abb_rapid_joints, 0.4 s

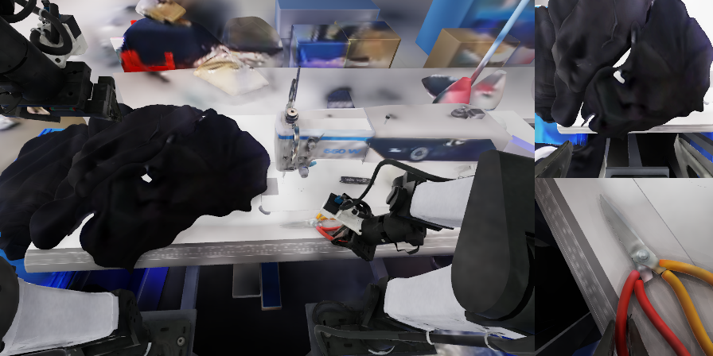R joints -23 77 23 -32 -35 -82, 192 -196 13, 28 51 -81, 87 -50 -1, 10. L joints 11 78 98 -84 5 12, 278 262 310, 45 1 -89, -1 -100 -1, 92. Camera -80 -9 565, 64 -5 -76, -5 -100 2
T_ROB_R: MoveAbsJ [-23.3,77.4,23.1,-32.1,-35.3,-81.6], vmax, fine, tool0;
T_ROB_R: g_MoveTo 10.3;
T_ROB_L: MoveAbsJ [11.4,77.8,97.6,-83.9,5.3,11.6], vmax, fine, tool0;
T_ROB_L: g_MoveTo 91.8;

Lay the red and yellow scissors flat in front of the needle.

T_ROB_R: MoveAbsJ [-22.8,77.8,23.8,-32.0,-33.9,-81.4], vmax, fine, tool0;
T_ROB_R: g_MoveTo 0.0;
